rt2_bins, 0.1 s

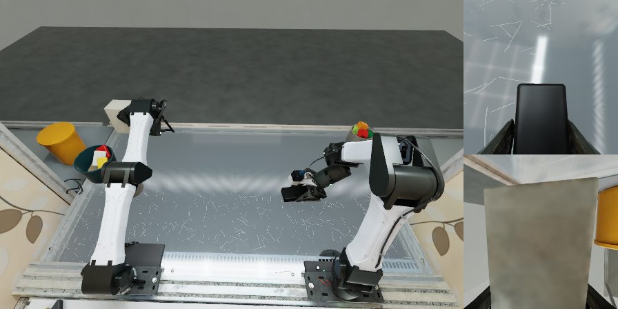R -590 -458 149, -37 -85 -38, 91 -41 3, 78. L -294 228 26, 6 -65 -76, -99 -14 5, 56. Camera 119 3 715, -65 -2 -76, -3 100 0

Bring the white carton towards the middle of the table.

0 127 138 129 129 125 121 116 128 128 129 127 128 128 49
